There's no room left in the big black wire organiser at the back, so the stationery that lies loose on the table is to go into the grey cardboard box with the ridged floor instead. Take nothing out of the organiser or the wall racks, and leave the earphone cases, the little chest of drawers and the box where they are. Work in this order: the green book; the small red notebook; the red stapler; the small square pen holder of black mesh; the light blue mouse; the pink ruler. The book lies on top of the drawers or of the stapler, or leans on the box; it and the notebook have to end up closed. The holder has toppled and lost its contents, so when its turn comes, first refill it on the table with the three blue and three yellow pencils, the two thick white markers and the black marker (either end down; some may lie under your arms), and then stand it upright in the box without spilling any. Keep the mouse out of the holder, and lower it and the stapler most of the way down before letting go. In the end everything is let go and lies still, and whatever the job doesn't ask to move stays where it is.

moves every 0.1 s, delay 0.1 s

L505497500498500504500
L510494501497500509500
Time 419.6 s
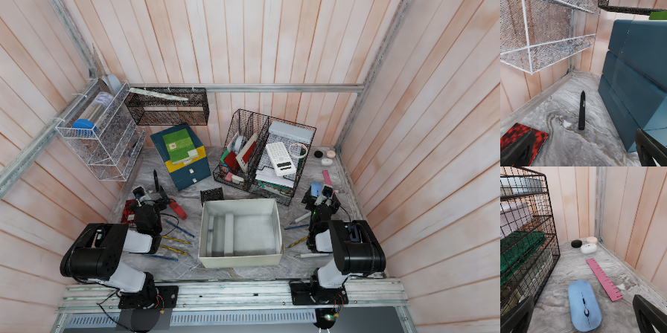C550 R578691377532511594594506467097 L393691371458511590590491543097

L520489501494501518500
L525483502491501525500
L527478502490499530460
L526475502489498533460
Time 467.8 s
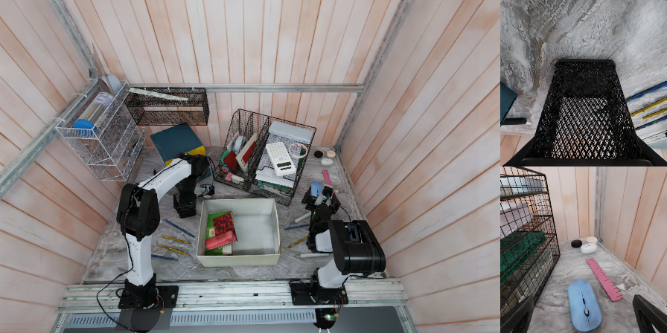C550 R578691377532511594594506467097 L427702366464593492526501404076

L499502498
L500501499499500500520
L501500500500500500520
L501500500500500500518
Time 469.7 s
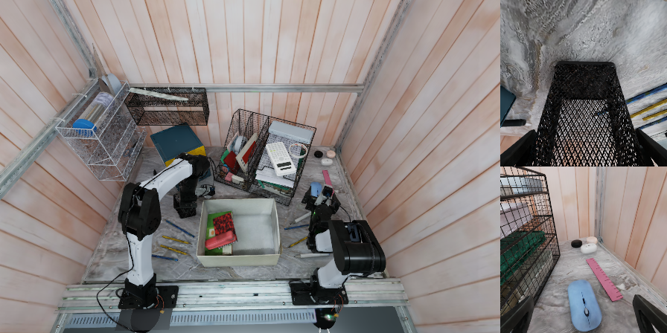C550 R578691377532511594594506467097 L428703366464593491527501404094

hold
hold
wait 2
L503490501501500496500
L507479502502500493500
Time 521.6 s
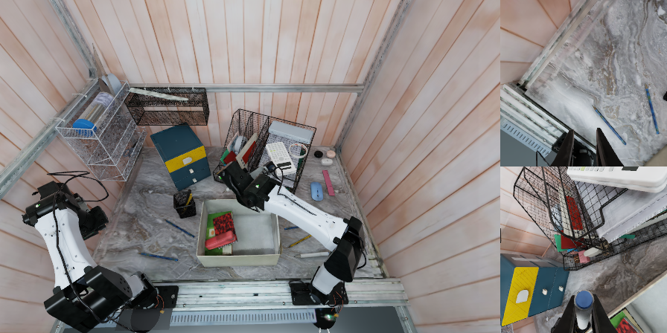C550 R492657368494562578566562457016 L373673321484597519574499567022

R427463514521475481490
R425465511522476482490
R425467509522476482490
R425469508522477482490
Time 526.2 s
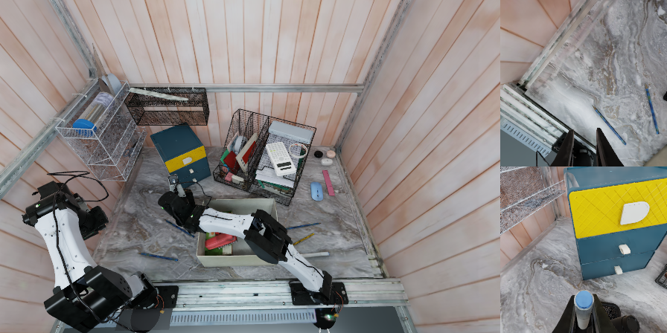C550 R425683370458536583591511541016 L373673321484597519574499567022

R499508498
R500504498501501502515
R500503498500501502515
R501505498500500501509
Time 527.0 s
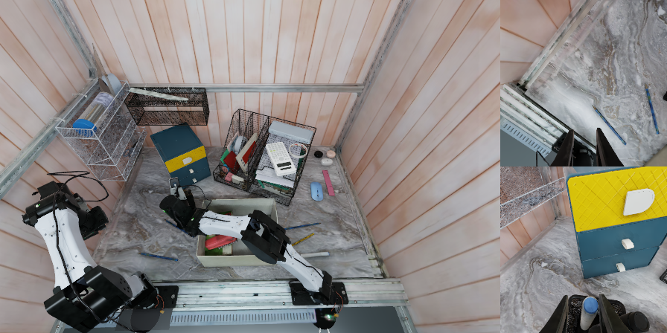C550 R424685370458534584591512541030 L373673321484597519574499567022

hold
hold
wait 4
R504490495
R507482489
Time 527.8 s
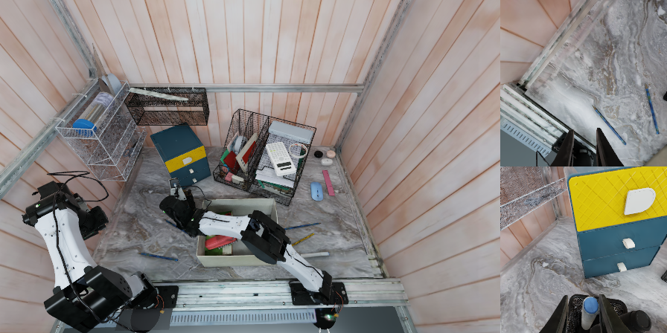C550 R424686369457534584590512541030 L373673321484597519574499567023

R512469482
R516452477
R534436476496501508500
R550433477491503512500
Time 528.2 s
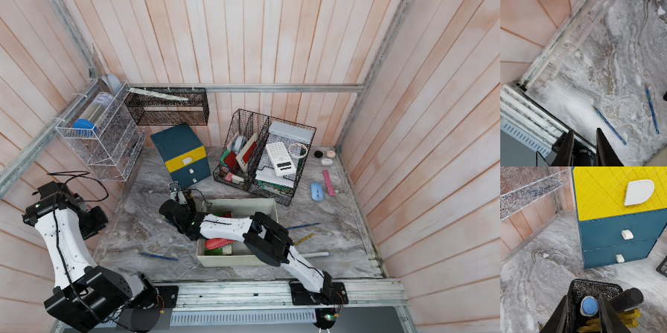C550 R427682363457537582590511542031 L373673321484597519574499567023

R569446484482505515500
R576461488476505518500
R583482493471506518511
R585496496468507517511
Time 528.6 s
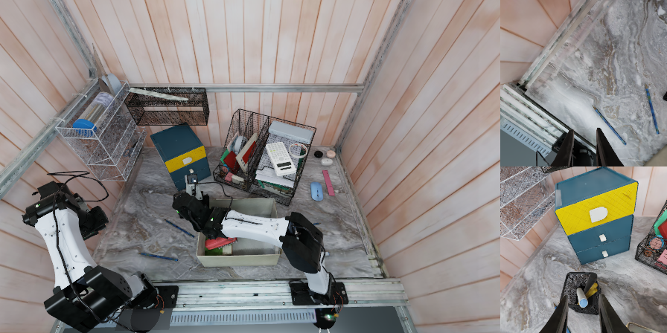C550 R446667358454542578589530535033 L373673321484597519574499567023

R583502492467508516506
R581503487466509515500
R581504482466510514500
R583505480466512512500
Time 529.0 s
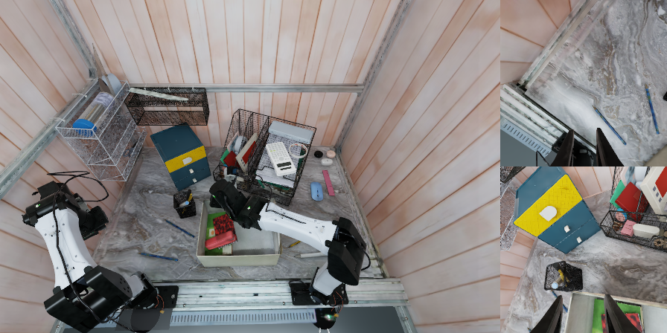C550 R477666359455558568584554509041 L373673321484597519574499567023

R584509476466513510500
R584512472465514509500
R584516466465515507500
R583518462465516506500
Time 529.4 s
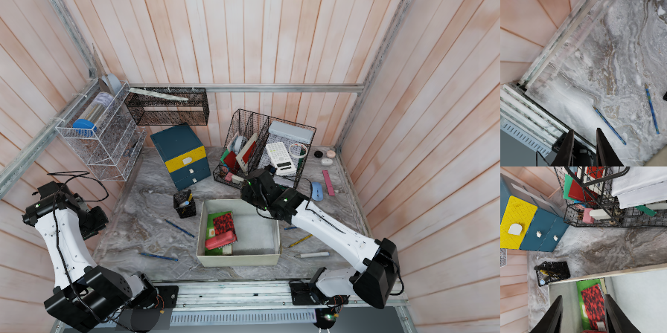C550 R504666356459572557575562476041 L373673321484597519574499567023

R580520457466516506500
R577522454466517506500
R572525451467517507500
R567526449467517507500
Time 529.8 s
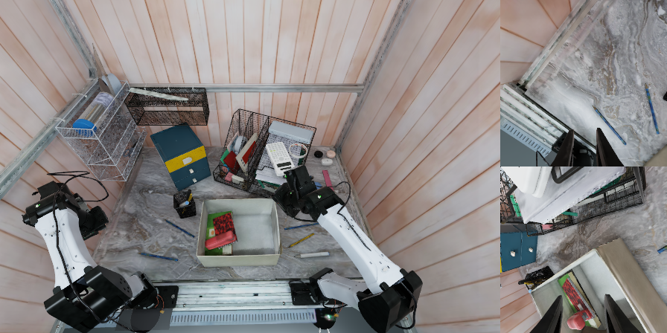C550 R532671350467584543561554442041 L373673321484597519574499567023

R562527447468517507500
R558526446469516507500
R554527445470515508500
R551527445471515508500
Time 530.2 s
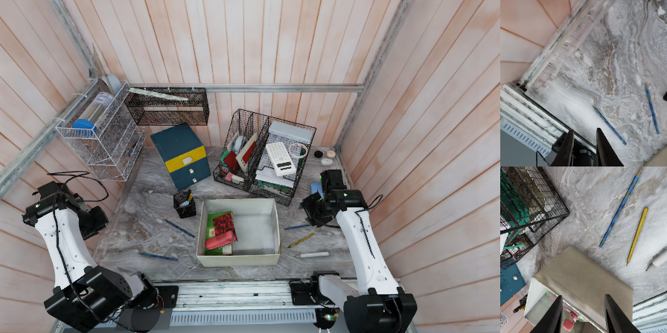C550 R556679339472592527537536414041 L373673321484597519574499567023

R548531445470514509500
R545534446470513509500
R535539452475510509500
R526542457479507508500
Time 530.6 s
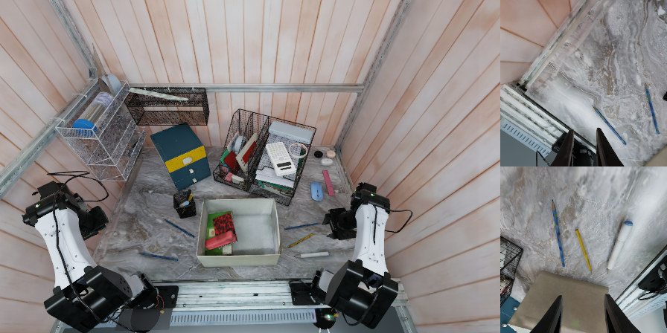C550 R574690329470595510515515402041 L373673321484597519574499567023

R512536468486502506500
R505529480492499503500
R500515490496497501500
R498505493498497501500
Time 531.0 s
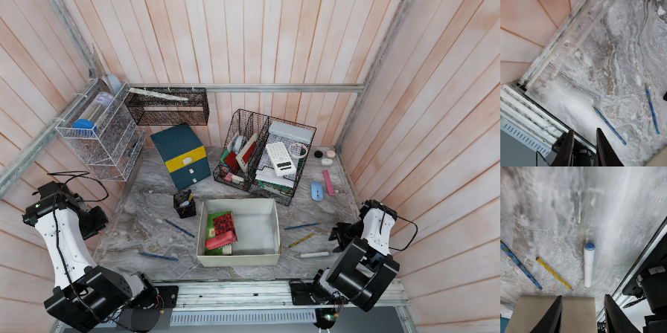C550 R579703320466594498508501400041 L373673321484597519574499567023

R497498494498498502500
R495497492498498503500
R494496491497498503500
R493496491497498504500
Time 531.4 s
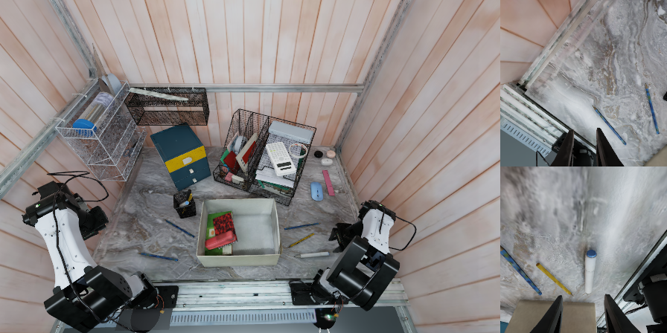C550 R580704321468595499509502400041 L373673321484597519574499567023

R493496491497499504500
R494497492497500503500
R496497495
R498498497
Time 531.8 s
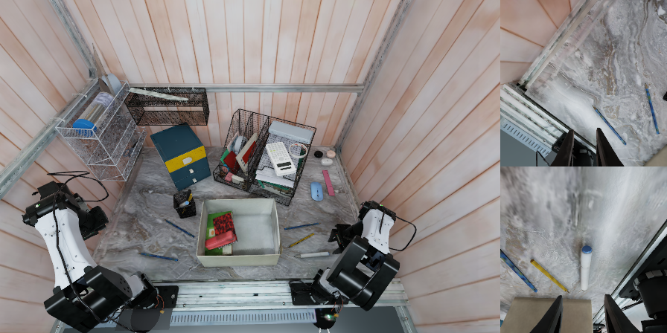C550 R579703319465594496510499401041 L373673321484597519574499567023

hold
hold
hold
hold
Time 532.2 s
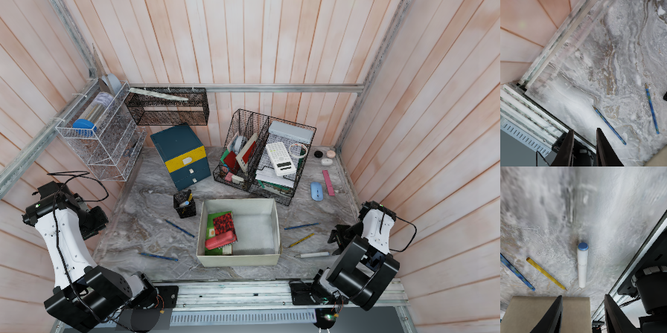C550 R578703318465593495510498400041 L373673321484597519574499567023

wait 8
R498511501
R496523501501499500500
R493535501
R493541501
R494538504
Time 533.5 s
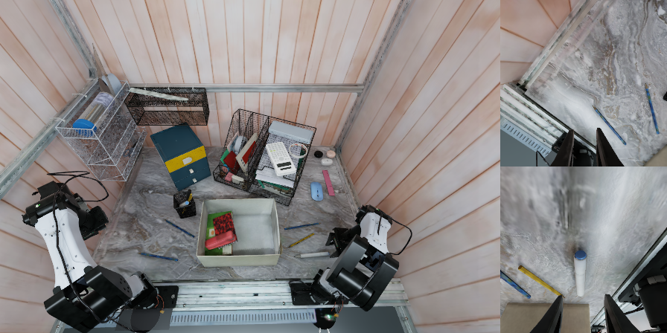C550 R577710317465593495510498401041 L373673321484597519574499567023

R496534506
R498526507
R498521506
R498514504
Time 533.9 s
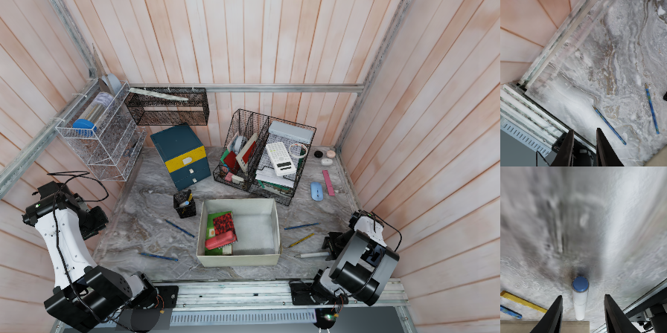C550 R576718318466594496510499401041 L373673321484597519574499567023

R497510502
R496506501
R495506499
R494505498
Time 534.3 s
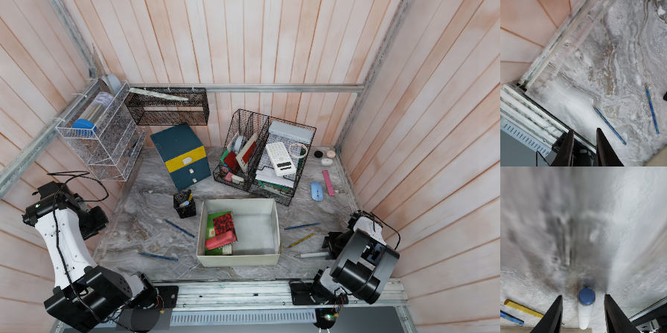C550 R577720319467595497510500401041 L373673321484597519574499567023

R494505498498499502500
R494504498
R496502499
R498501500
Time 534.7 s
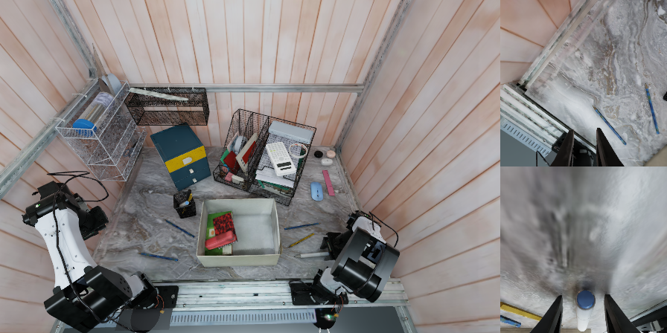C550 R576721319466594495511499401041 L373673321484597519574499567023

hold
R499501500500500500460
R500500501500500500460
R501500502501500500481
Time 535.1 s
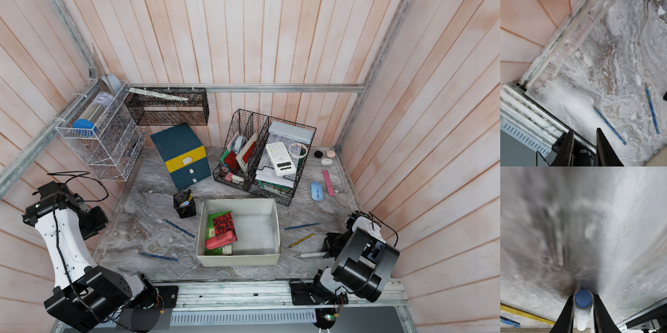C550 R576721318466594494510498401018 L373673321484597519574499567023

R501500503501500499485
R501500503501500499485
R501500503501499499485
R501500503
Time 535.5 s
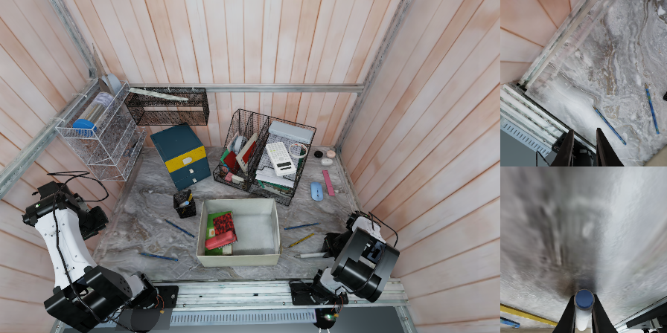C550 R575721318466594494510498401016 L373673321484597519574499567023

R501500503
R502500503
R502500503
R502500503
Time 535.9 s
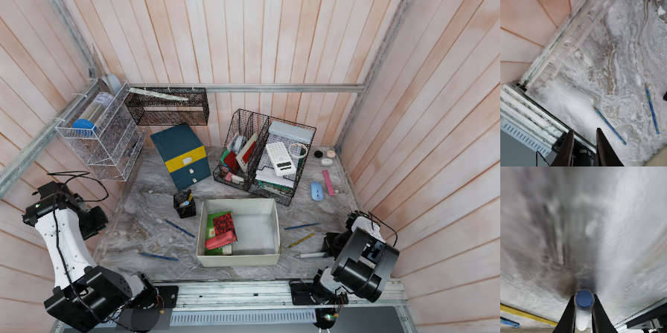C550 R575721318466594494511498401016 L373673321484597519574499567023

R502500503
R501488501
R499477500500500500490
R497456508503498498490
R494438515507495496490
R488432528512490492490
R483433534515487490490
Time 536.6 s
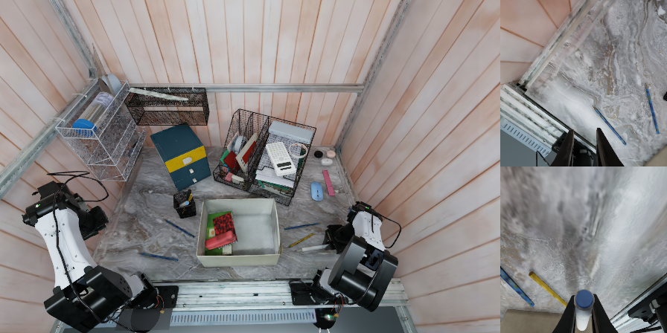C550 R575706326473596503518508402016 L373673321484597519574499567023

R479442538516486488490
R482447541517486486490
R486451543519487483490
R490451545521487481490
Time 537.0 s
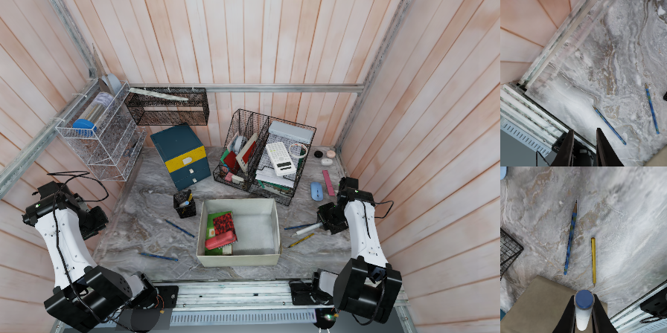C550 R566689341481597517541523412016 L373673321484597519574499567023

R492449543522487480490
R493446544524486480490
R493444540525485481490
R492444536526484482490
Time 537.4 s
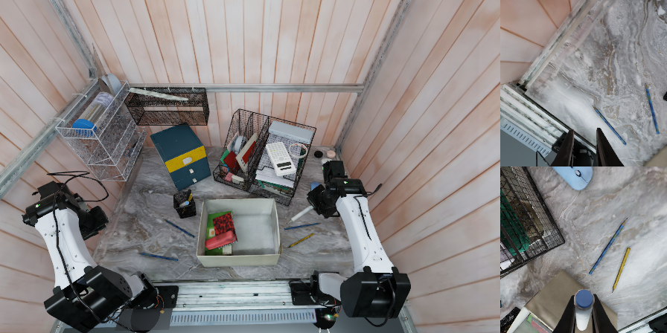C550 R559674353491593535561533428016 L373673321484597519574499567023

R488444530527482484490
R483443526529480487490
R473444523530478490490
R465443522532477493490
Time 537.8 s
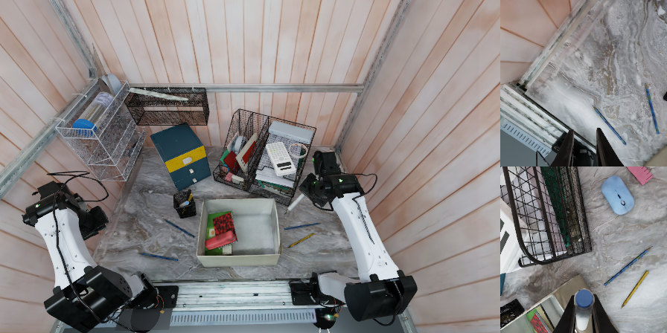C550 R551663359490585552578539452016 L373673321484597519574499567023

R450448523533477494490
R439453524534478496490
R430460523532481496490
R428466523529485497490
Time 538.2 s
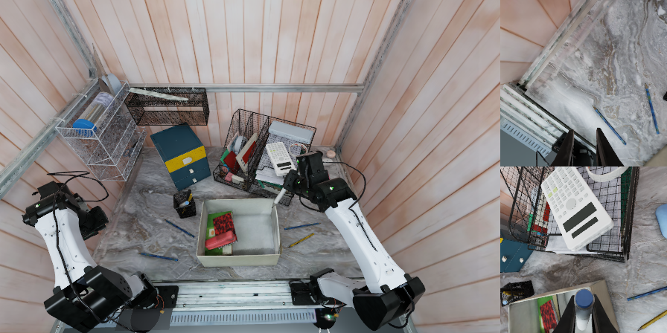C550 R533654362476572565588544483016 L373673321484597519574499567023

R428468524527490497490
R427471525525493498490
R427470523524495498490
R427463521524496500490
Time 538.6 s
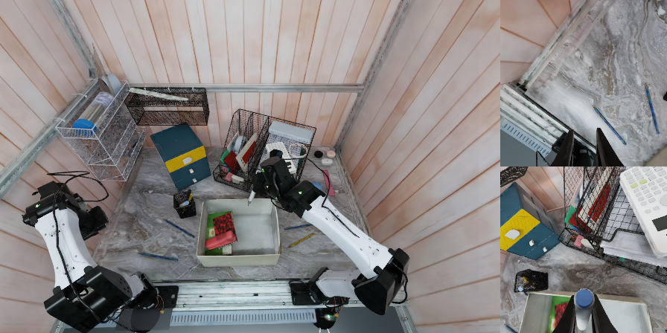C550 R502655364465562570592538512016 L373673321484597519574499567023

R427457518524498502490
R427457516523498503490
R427461513521499503490
R426465511519500502490
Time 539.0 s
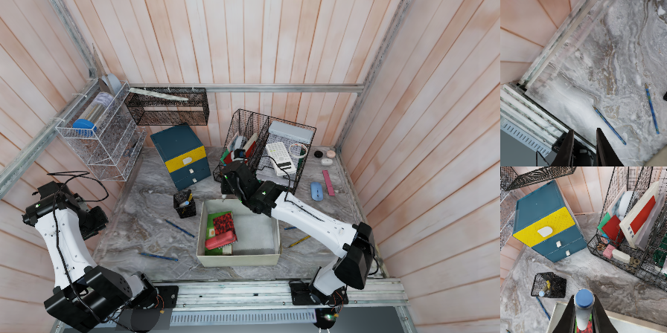C550 R475651365459552575591533527016 L373673321484597519574499567023

R426469508518500502490
R426473506518500501490
R429482505518501500490
R430489505518501499490
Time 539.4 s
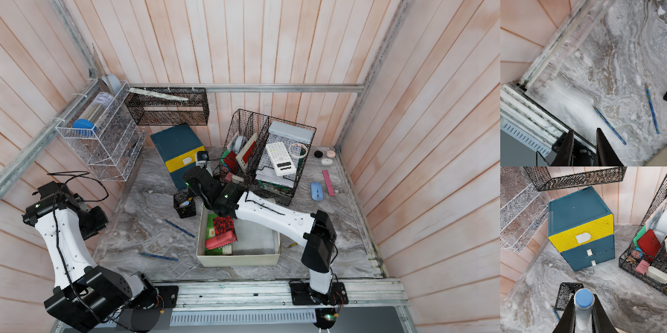C550 R447650364455544578589526537016 L373673321484597519574499567023

R443502505517502497490
R455511506515502496490
R475510509513503497490
R487504511511504499490
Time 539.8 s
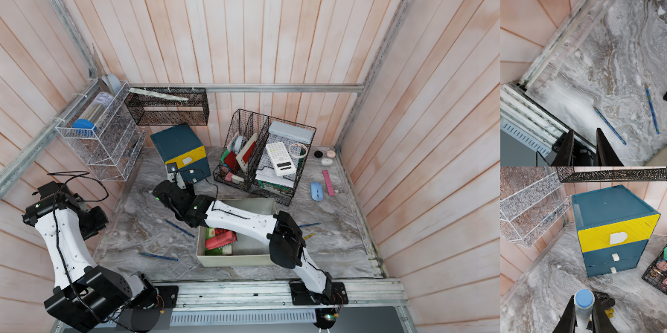C550 R429662361455541580589513543016 L373673321484597519574499567023

R496489512510504502490
R500482510508504505490
R501484508506504504490
R502487507505504504490
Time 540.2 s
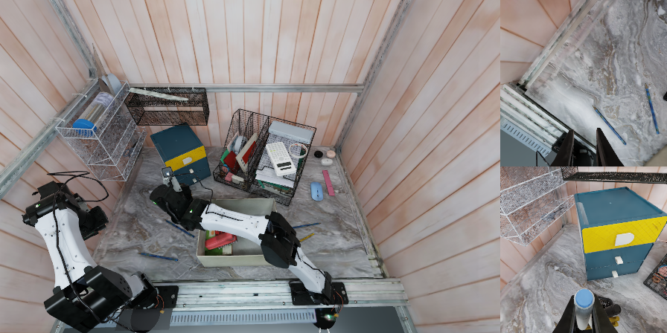C550 R427662363455537582589511544016 L373673321484597519574499567023

R503489507504504503490
R503489507504504503490
R502491506503503503490
R502494504502502502490
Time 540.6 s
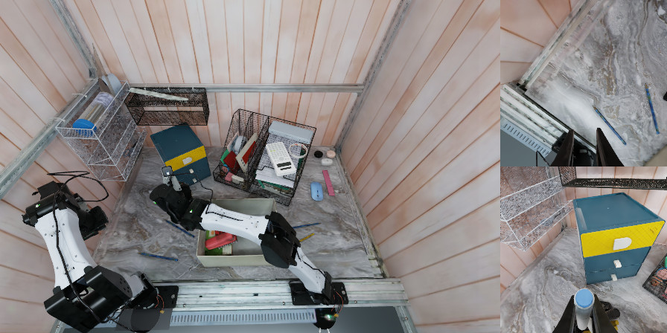C550 R427660364457534584590511542016 L373673321484597519574499567023

R501496503
R501499502
hold
hold
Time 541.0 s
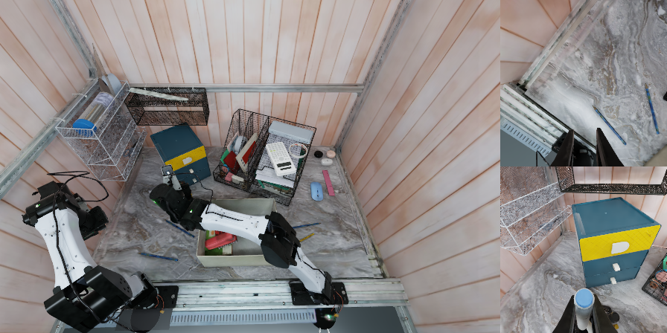C550 R428659364457532584590512541016 L373673321484597519574499567023

hold
R500511500500500500509
R500522501
R499536500
R497540500
R494537500
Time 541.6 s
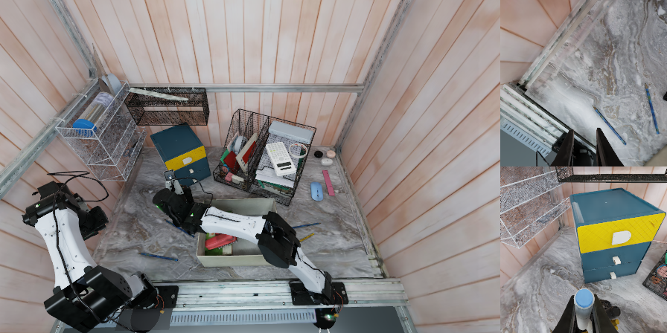C550 R428667364458534584590510541016 L373673321484597519574499567023

R493536500
R493533500
R494530500
R495524500
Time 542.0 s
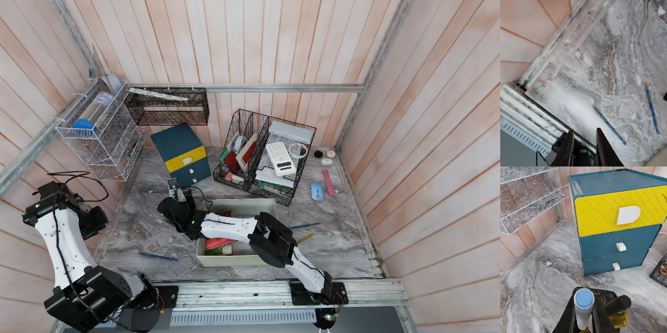C550 R427680364458533584590510541016 L373673321484597519574499567023

R496522500
R497515499
R498509499
R499505499500500501515
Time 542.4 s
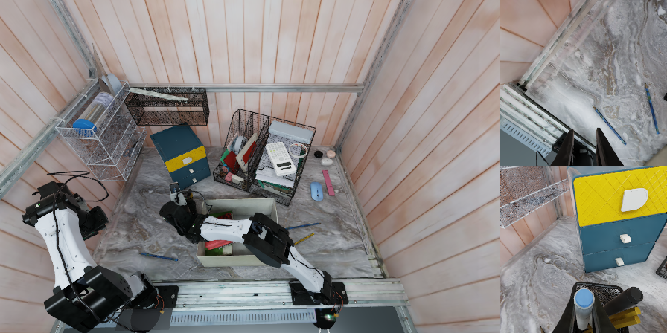C550 R426685364457532584590511541016 L373673321484597519574499567023

R499503499500500500515
R500505498499500500509
R500505498
R500505498
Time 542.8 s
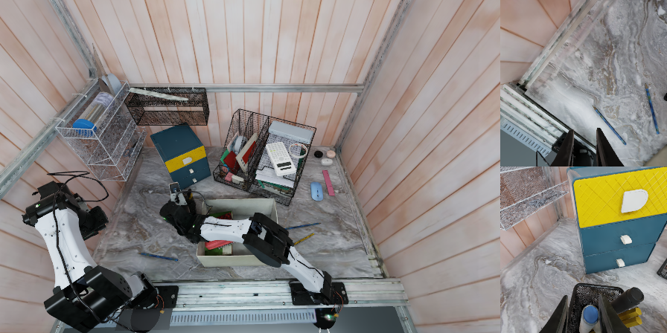C550 R426685364457532585590512541031 L373673321484597519574499567023

R500504499
R499504499
R499504499
R499503498
hold
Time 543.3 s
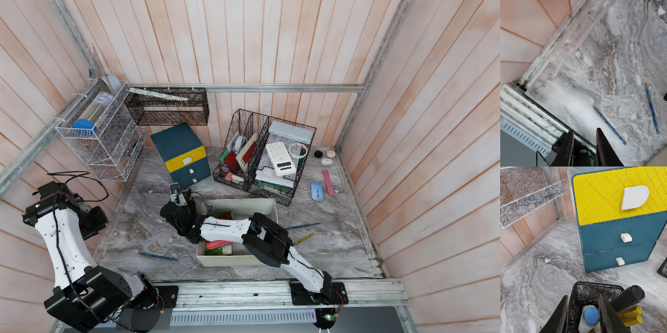C550 R426686364457532585590512541031 L373673321484597519574499567023

hold
hold
hold
hold
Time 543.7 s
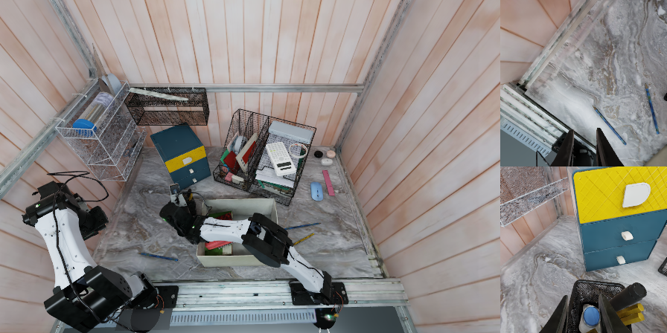C550 R426686364457533584590512541031 L373673321484597519574499567023

hold
R500498500
R500498501
R503489495
R507481490
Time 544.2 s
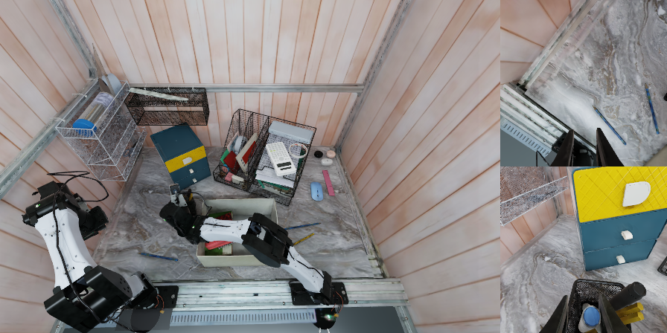C550 R426686364458533584590512541031 L373673321484597519574499567023

R512469483
R517455479
R532434483496505503500
R546423489491509504500
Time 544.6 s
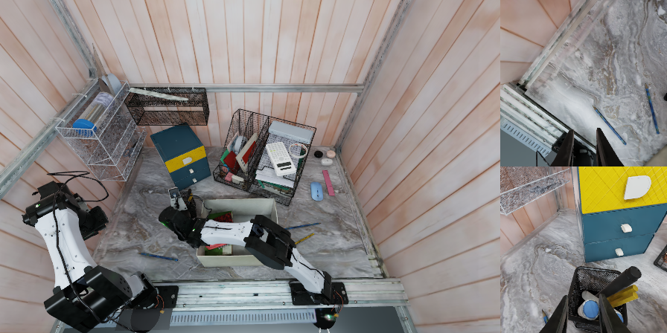C550 R428683358458537583590509542031 L373673321484597519574499567023

R563428501484514501500
R573437511478518499500
R581453517473520496500
R589471519469521493500
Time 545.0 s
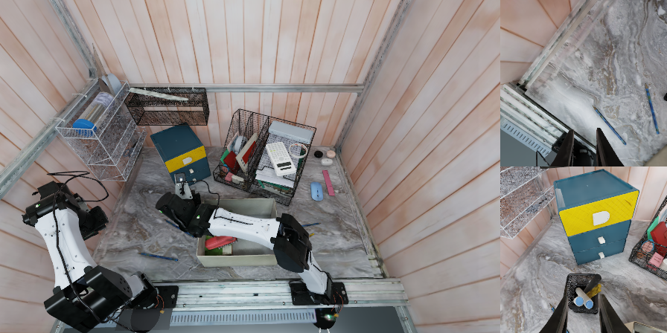C550 R443660360467548581594519527031 L373673321484597519574499567023

R595486512466520492500
R597494504465519492500
R598506495465517494500
R598512490466516497500
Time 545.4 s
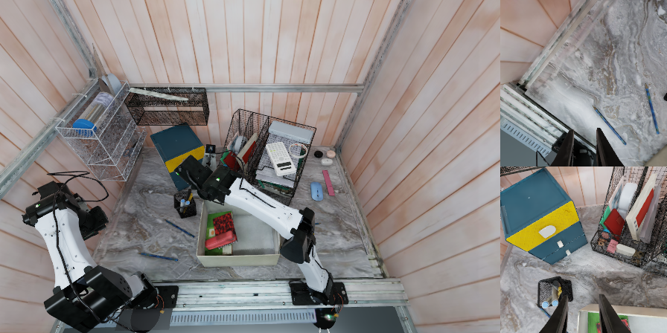C550 R470651368484570570598522500031 L373673321484597519574499567023

R597518483470514502500
R595509478475514510500
R590504473482514517500
R581502474488514522500
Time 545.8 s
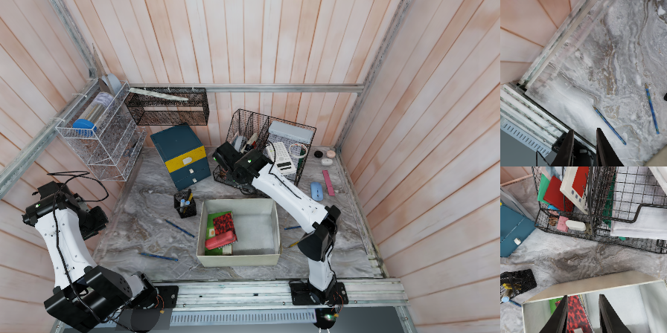C550 R502659365495588548595519476031 L373673321484597519574499567023

R572510474490515523500
R565514477491516524500
R560519478490517524500
R559523477489518523500
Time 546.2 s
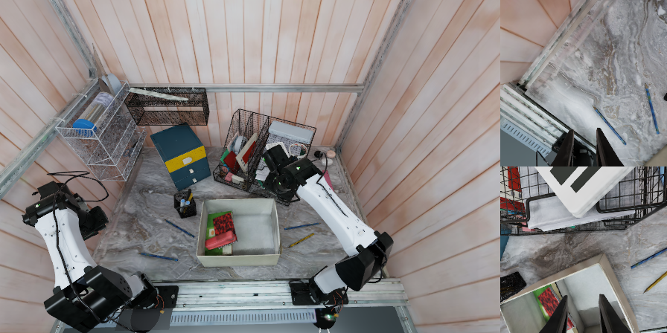C550 R529666357487592538582531453031 L373673321484597519574499567023

R553527476485518521500
R548531475482517519500
R542534475479514516500
R539537471475512514500
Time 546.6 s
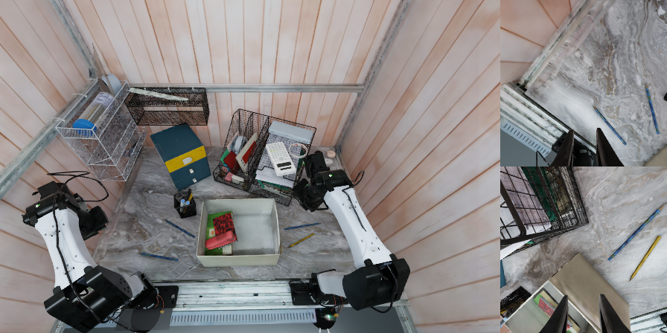C550 R550677352480595526560532427031 L373673321484597519574499567023

R536540469472509511500
R535544468469507510500
R528548467470504509500
R523548469473502508500
